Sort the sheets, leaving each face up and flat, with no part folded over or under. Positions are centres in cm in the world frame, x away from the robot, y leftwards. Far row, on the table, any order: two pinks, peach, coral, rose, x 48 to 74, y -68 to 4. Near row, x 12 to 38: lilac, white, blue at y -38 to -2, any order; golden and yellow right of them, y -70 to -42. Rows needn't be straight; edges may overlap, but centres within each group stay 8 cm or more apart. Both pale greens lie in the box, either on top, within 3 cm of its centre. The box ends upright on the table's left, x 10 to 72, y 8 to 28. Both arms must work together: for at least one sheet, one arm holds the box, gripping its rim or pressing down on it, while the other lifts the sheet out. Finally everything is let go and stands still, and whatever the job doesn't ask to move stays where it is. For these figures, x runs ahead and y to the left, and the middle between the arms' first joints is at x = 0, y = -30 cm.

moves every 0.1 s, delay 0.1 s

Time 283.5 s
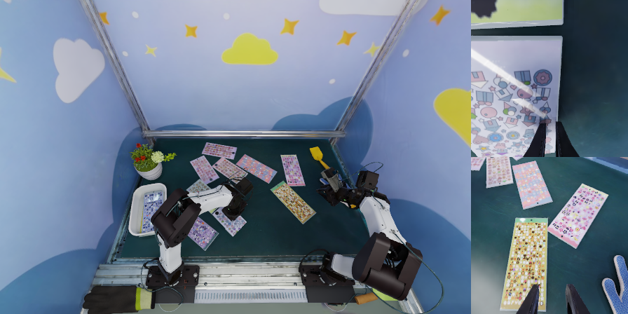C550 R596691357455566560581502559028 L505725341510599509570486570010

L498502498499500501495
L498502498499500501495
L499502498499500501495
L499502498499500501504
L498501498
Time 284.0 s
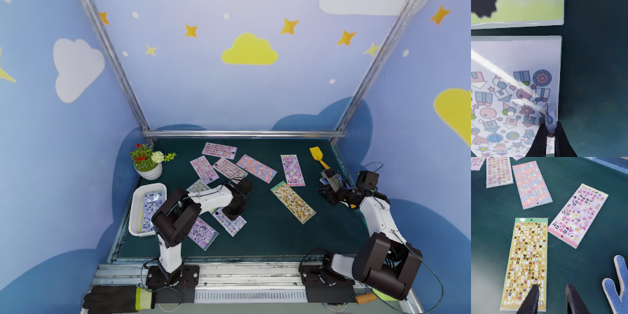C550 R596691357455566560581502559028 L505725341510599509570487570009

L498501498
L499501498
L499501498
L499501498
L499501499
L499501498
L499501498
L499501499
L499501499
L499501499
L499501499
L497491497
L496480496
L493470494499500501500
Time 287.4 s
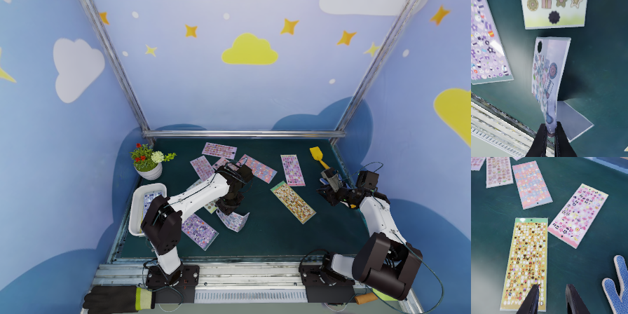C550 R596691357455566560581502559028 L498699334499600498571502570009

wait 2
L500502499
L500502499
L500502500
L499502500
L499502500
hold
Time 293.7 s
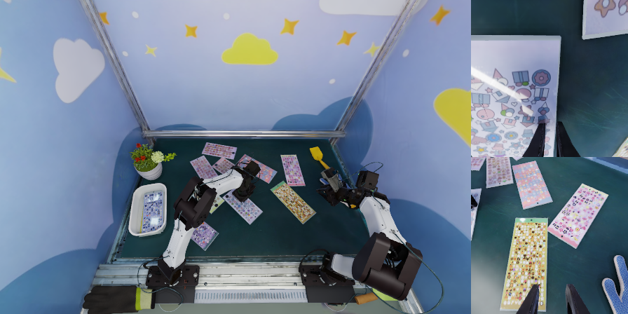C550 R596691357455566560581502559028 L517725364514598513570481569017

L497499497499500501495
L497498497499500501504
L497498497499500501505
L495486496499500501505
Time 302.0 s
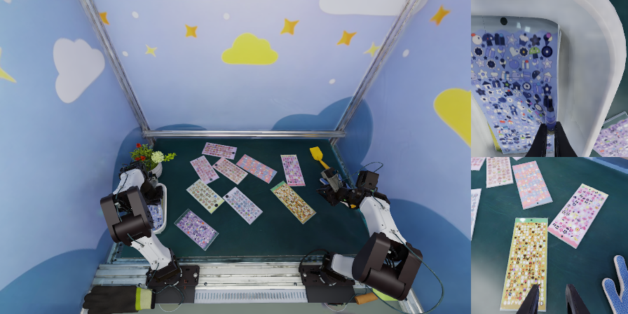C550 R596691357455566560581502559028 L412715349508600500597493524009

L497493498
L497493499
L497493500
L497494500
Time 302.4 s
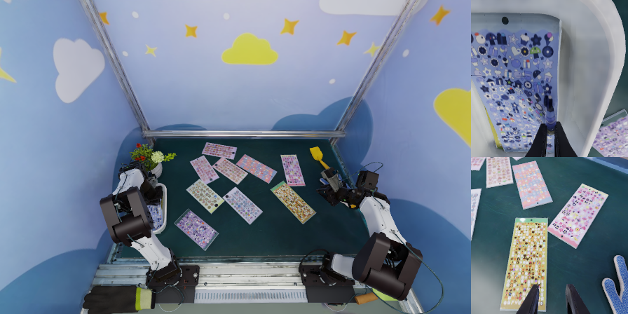C550 R596691357455566560581502559028 L412715348508600499597493524009

L498495501
L499498500
hold
hold
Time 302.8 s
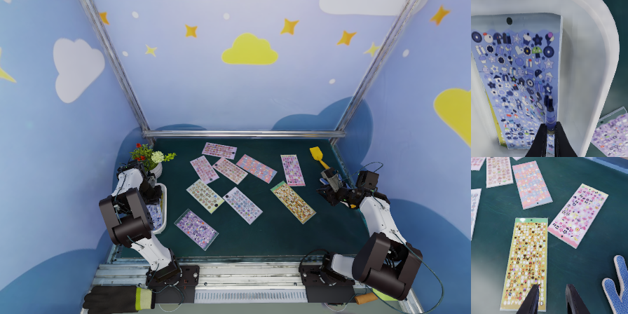C550 R596691357455566560581502559028 L412713348507600500597493523009

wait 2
L496486499
L492471497500500502500
L491457497
L494450495
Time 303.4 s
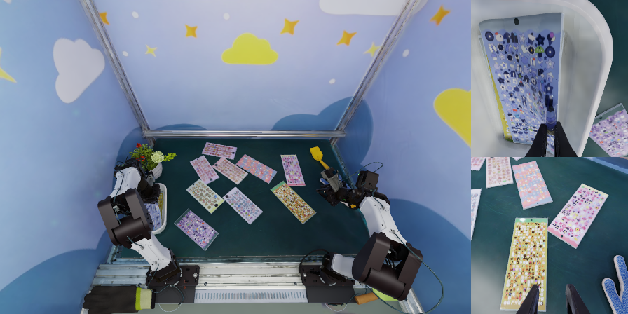C550 R596691357455566560581502559028 L410708349506600501597494524009

L503449494
L510450492497500497500
L524462484496498494500
L536473478496495492500
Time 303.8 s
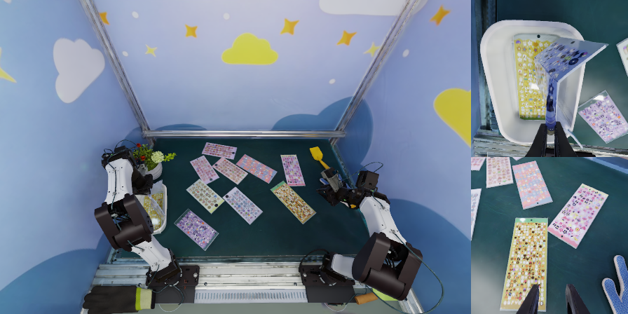C550 R596691357455566560581502559028 L408689350503600505597496524009

L553488471497492490500
L562497469498489489500
L566505467498487488500
L564507470499485488500
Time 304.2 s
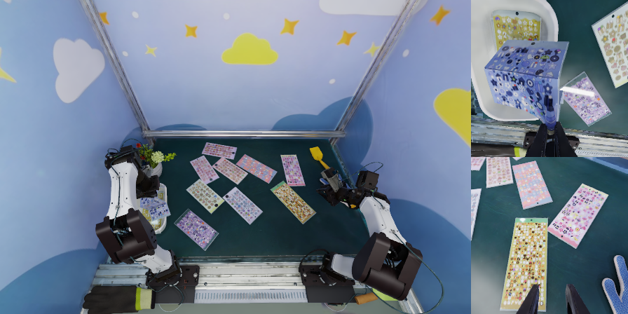C550 R596691357455566560581502559028 L425685340509599506596489528009

L563508474501483488500
L562509476502482488500
L562509479503481488500
L560510481503480488500
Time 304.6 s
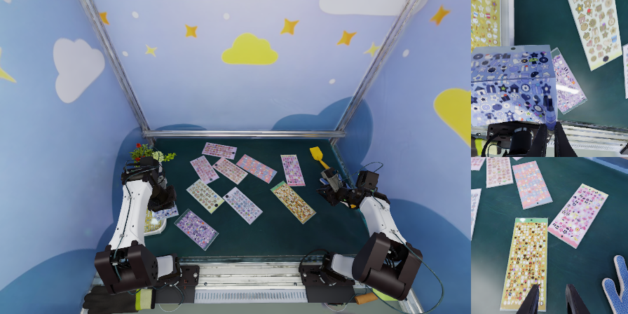C550 R596691357455566560581502559028 L442685331516598509592482535009

L560511481502479488500
L560511482502478488500
L560511483502477488500
L559510484502476489500
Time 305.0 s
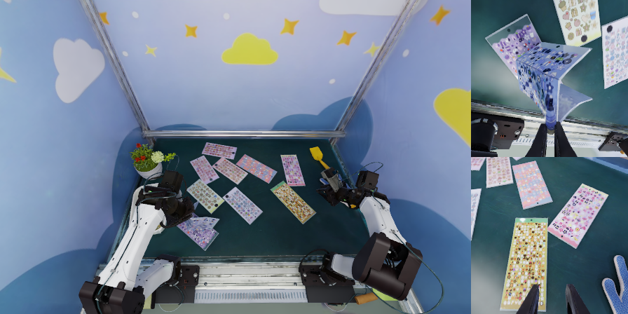C550 R596691357455566560581502559028 L462687321524596516586472543009

L552514490502476489500
L546519496503476490500
L534528510503478492500
L527533520504482492500
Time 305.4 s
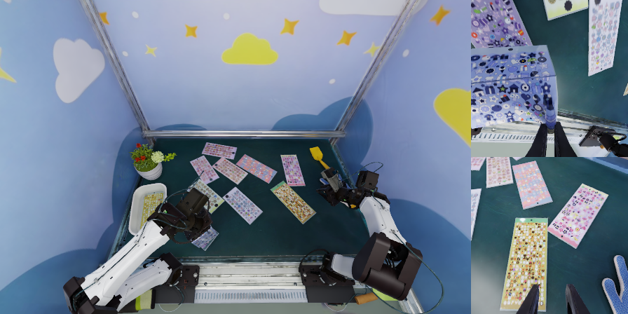C550 R596691357455566560581502559028 L479692313531593520578463550009

L523531528504486495500
L524528529503491497500
L527522530501494500500
L528522528499496502500
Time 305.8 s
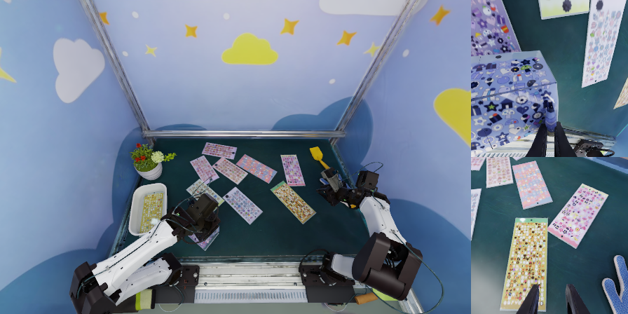C550 R596691357455566560581502559028 L485700318532592524571460558009

L528521526499497503500
L530515528500498501500
L530515528501498501500
L528518526501498502500
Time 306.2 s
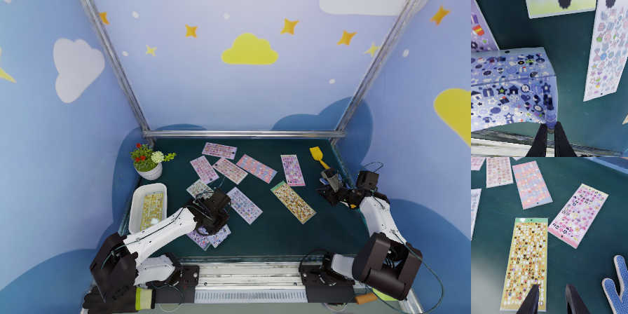C550 R596691357455566560581502559028 L491708324526595519572468561009

L526522524500498502500
L525524523500498502500
L524526522500498502500
L523528520499498502500
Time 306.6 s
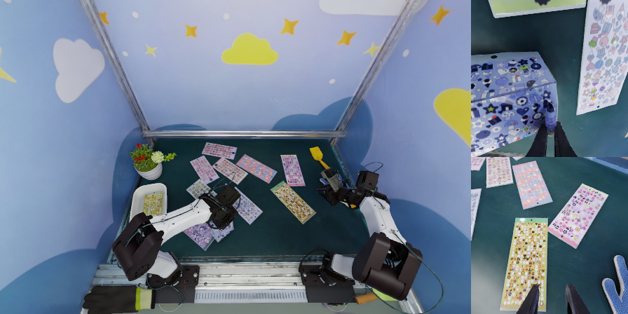C550 R596691357455566560581502559028 L498714331523596517573471562009

L519532514497498504500
L517533510495499505500
L510526504496499504500
L505522500497499503500
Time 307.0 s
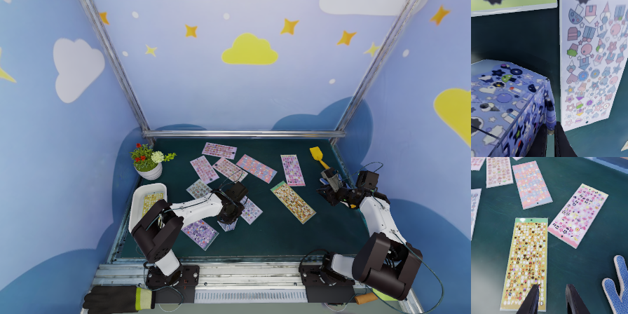C550 R596691357455566560581502559028 L505719337520597516574475562009

L504520500
L504520500
L504520500
L504520500
L504520500
L504520500
L504520500
L504520500
L504520500
L504520500
L504520500
L501506497
L498493495
L496482493
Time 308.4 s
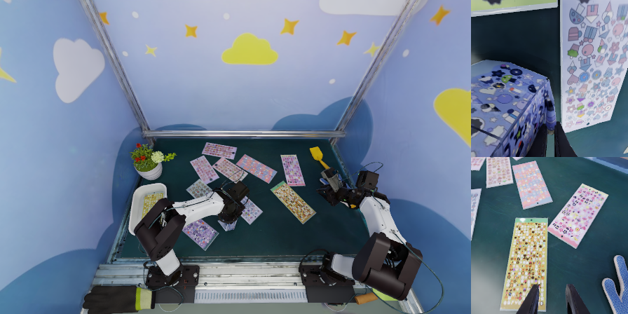C550 R596691357455566560581502559028 L504719337519597516574475562009

L494471491
L493467490
L490469489
L488474487497499502500
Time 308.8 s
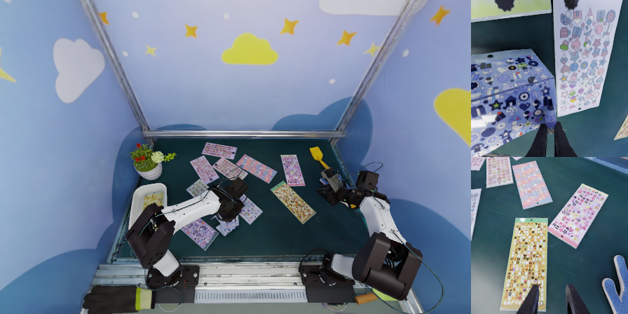C550 R596691357455566560581502559028 L503709336521596518574473562009

L487476486496499503500
L491485489497499503500
L494494491497499502500
L496502494497499502500
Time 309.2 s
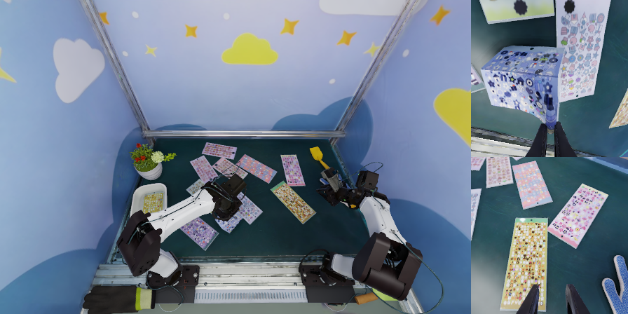C550 R596691357455566560581502559028 L501701333520596517574474562009

L498504496
L500504497
L501503498
L501503499
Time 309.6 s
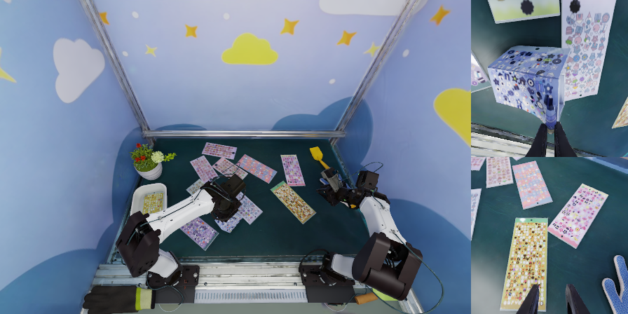C550 R596691357455566560581502559028 L500701332519597516574475562009

L501503499
L501503500
L501503500
L500503500
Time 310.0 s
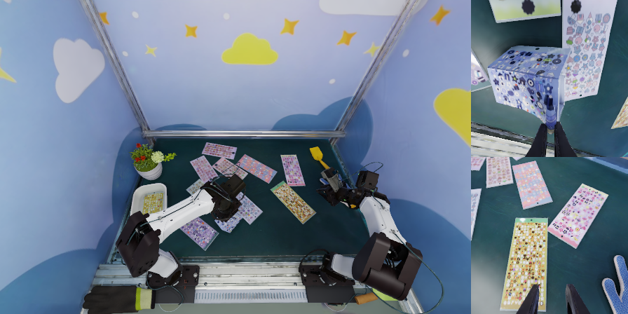C550 R596691357455566560581502559028 L500701332519597516574476563009

L500502500
hold
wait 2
L501490495
L503480491
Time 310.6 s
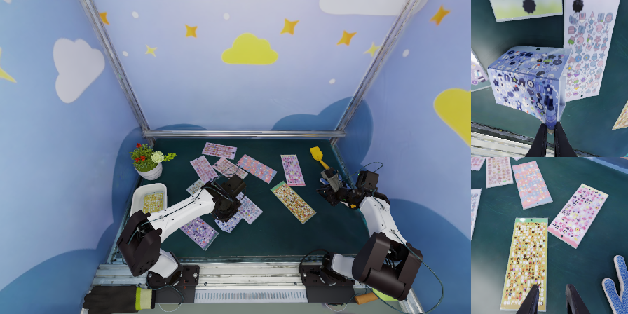C550 R596691357455566560581502559028 L500702332518597515573477564009

L504474484
L504471480
L502475474
L501476471
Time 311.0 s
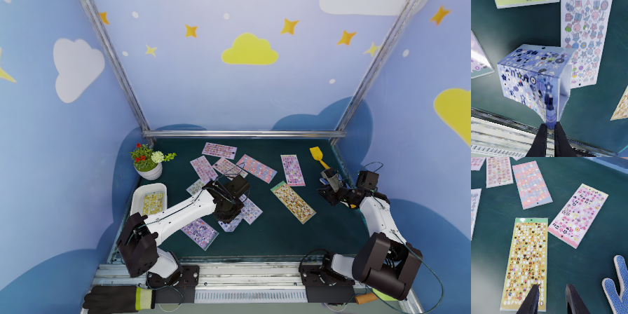C550 R596691357455566560581502559028 L503696327519597513574477563009

L501478470
L500479471502497501500
L497485482503496501500
L495489493503496500500
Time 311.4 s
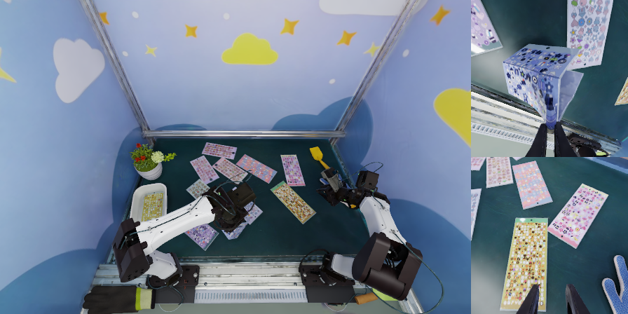C550 R596691357455566560581502559028 L505690317519597512575477562009

L493493501503496500500
L494494503503498500500
L495494503503498500500
L495494503503499500500
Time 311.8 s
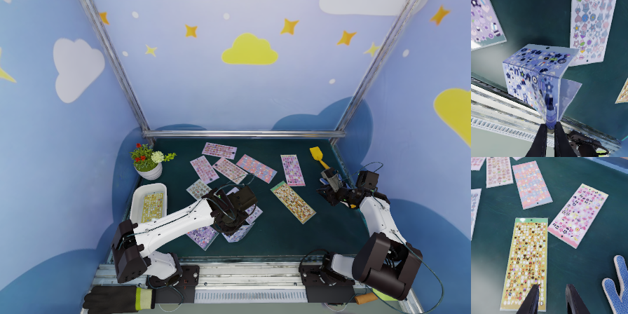C550 R596691357455566560581502559028 L505690315519597513574478563009

L496495503
L497496502
L499498502
hold
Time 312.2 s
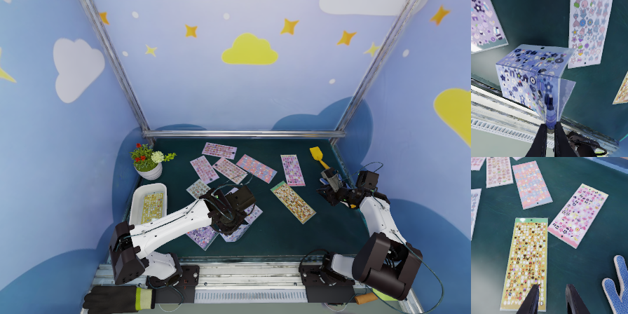C550 R596691357455566560581502559028 L504688316519597515574476563009

hold
hold
hold
hold
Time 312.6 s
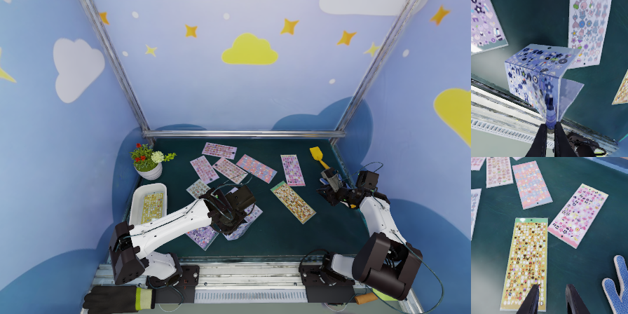C550 R596691357455566560581502559028 L504688316519597515574476563009

hold
hold
hold
hold
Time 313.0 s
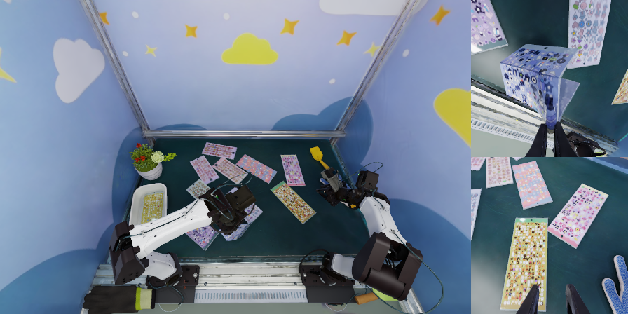C550 R596691357455566560581502559028 L504688316519597515574476563009

hold
hold
hold
hold
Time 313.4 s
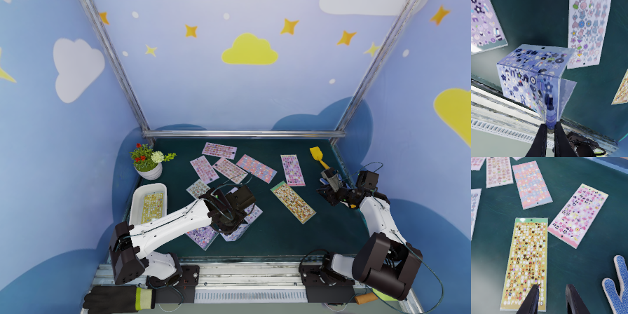C550 R596691357455566560581502559028 L504688316519597515574476563009

hold
hold
hold
hold
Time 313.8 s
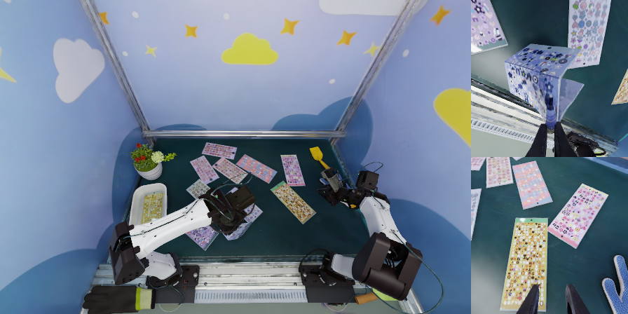C550 R596691357455566560581502559028 L504688316519597515574476563009

hold
hold
hold
hold
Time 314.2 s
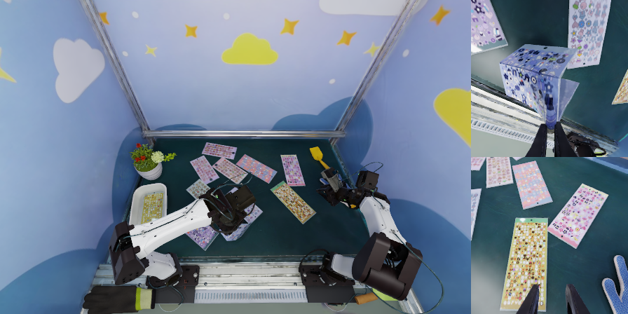C550 R596691357455566560581502559028 L504688316519597515574476563009

hold
hold
hold
hold
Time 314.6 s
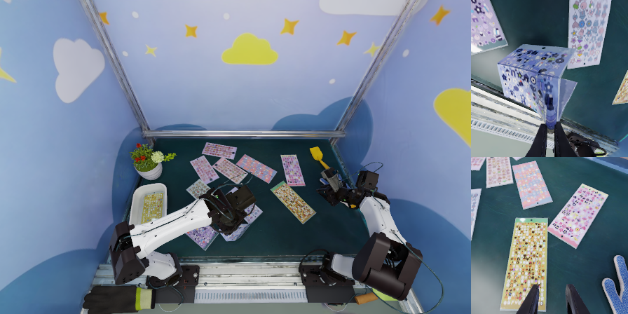C550 R596691357455566560581502559028 L504688316518597515574476563009

hold
hold
hold
hold
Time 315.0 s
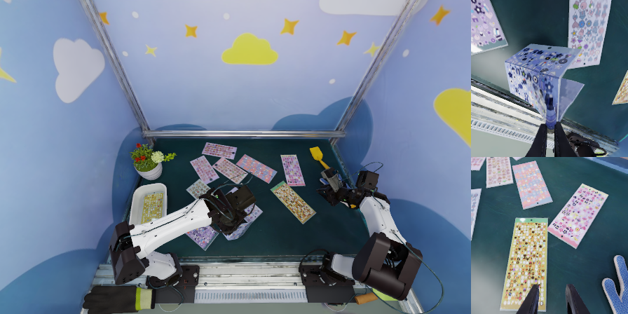C550 R596691357455566560581502559028 L504688316518597515574476563009

hold
hold
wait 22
L493504508
L486508517
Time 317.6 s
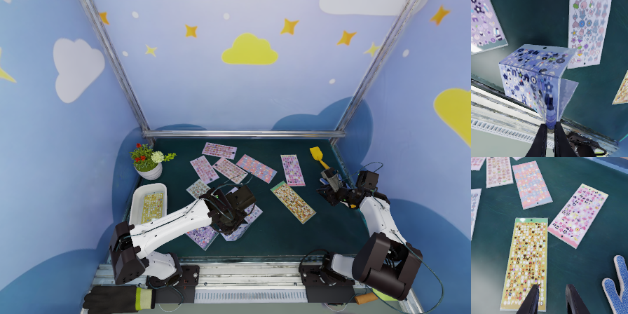C550 R596691357455566560581502559028 L504688317519597515574476563009

L480513523
L478517523
L481518521500503501500
L483517522500504500500
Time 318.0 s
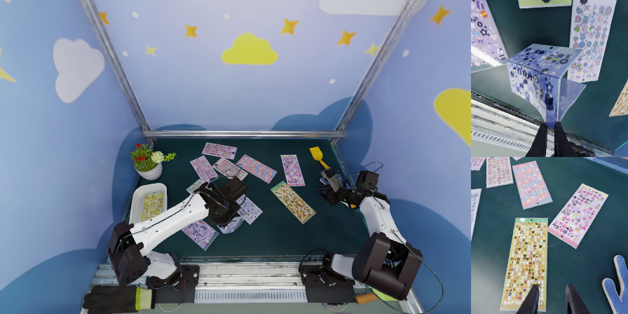C550 R596691357455566560581502559028 L497691325517597515571477566009

L486519522500504500500
L487522522500504500500
L489525521500505500500
L491525520500505500500
